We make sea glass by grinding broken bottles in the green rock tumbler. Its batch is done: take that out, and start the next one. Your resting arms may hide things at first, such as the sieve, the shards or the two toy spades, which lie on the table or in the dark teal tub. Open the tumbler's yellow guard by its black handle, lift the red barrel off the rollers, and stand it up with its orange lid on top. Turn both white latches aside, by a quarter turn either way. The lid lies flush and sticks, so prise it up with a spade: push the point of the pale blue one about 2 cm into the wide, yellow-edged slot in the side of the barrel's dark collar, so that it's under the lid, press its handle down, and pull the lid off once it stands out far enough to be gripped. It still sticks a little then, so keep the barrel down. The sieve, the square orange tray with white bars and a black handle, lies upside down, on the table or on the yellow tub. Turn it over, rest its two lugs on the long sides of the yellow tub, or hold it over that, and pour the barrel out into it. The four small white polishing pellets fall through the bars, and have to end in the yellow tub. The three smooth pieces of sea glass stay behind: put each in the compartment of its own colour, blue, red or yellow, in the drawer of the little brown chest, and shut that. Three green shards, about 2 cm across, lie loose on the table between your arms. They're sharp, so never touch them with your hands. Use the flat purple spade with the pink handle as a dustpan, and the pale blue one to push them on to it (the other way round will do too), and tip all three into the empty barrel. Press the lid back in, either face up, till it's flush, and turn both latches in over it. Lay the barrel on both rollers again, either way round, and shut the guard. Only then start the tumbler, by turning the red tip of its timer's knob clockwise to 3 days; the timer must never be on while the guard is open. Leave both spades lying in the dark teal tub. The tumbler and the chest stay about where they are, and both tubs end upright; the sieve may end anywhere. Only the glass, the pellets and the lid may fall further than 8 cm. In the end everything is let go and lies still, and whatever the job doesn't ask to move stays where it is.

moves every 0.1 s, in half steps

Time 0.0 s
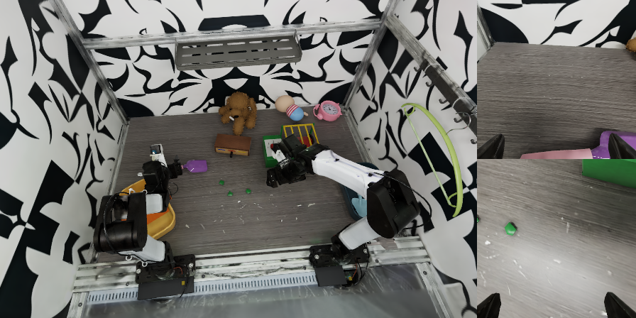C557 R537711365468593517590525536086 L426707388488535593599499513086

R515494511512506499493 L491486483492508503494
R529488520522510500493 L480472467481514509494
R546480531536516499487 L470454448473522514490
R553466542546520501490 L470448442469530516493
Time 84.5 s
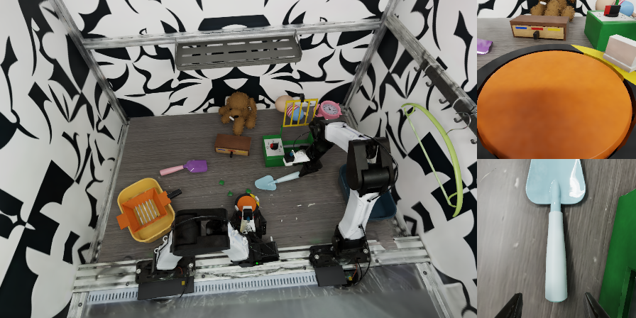C557 R559720381460591488474501596049 L507728339497526596600502502085

R490486501497500512500
R492492497497500508500
R494496496
hold
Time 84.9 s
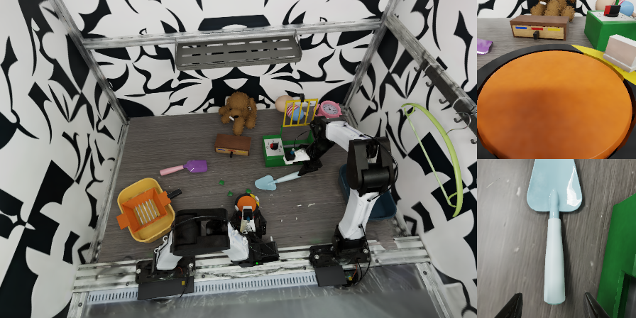C557 R557718381456589487473501596049 L507728339497526596600502502085

hold
hold
hold
R494524500500500504500 L500500500500500500460
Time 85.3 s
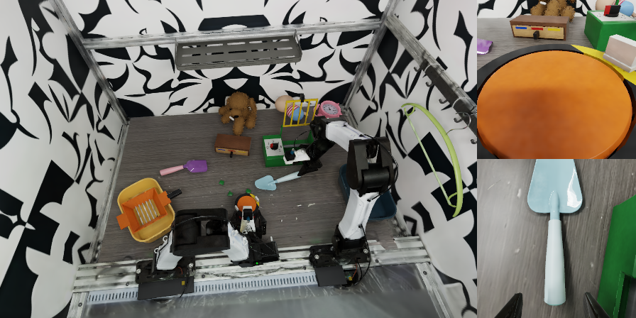C557 R557718381455588487473501596049 L507728339497526596600502502076

R486544499497500510500 L500500500500500500460
R486546499497500510500 L500500500500500500460
R484548499497498508500 L500500500500500500460
R482540503502498506500 L500500500500500500460
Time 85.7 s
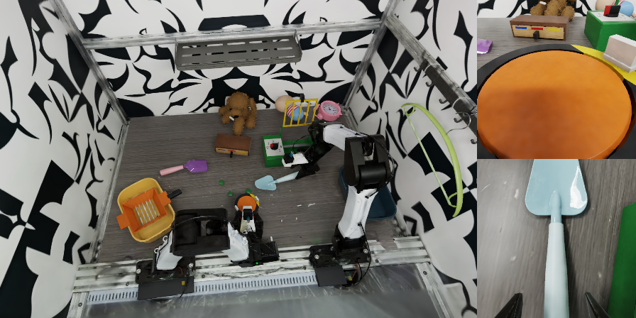C557 R556724381452586484474503596049 L507728339497526596600501502062

R484530503504498506500 L500500500500500500460
R486532499
R486530497
R484530497
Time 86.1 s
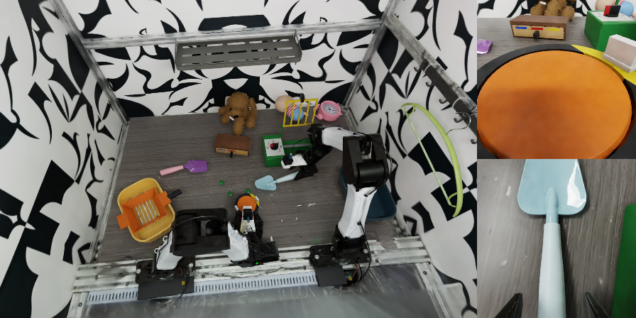C557 R555728381450585485474502596049 L507728339497526596600501502062

R486524495
R484520495
R484520495
R484524495
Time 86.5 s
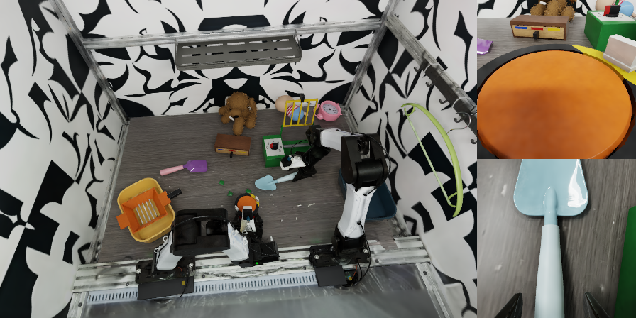C557 R554730381450585485473500596049 L507728339497526596600501502062

R484528493
R486524493
R488518493
R490512493
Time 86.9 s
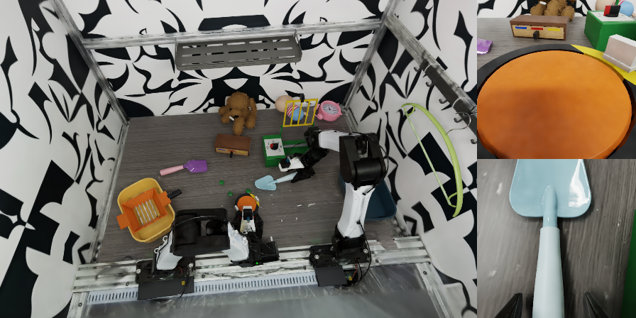C557 R553732381450585485473500596049 L507728339497526596600501502062

R490510493
R493510491
R493508491
R492506493
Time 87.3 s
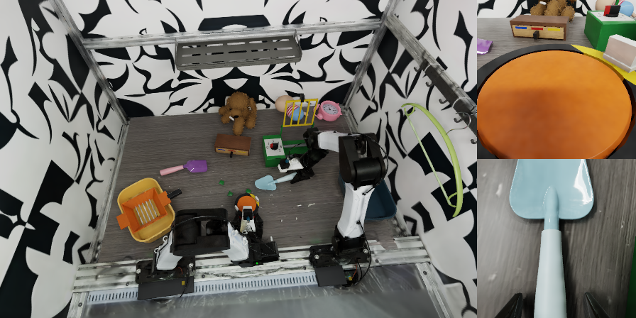C557 R552733380450585485473501596049 L507728339497526596600501502062

R496504498500502500460
R498502500500502500460
R500500500500500500470
R502500500500500498478
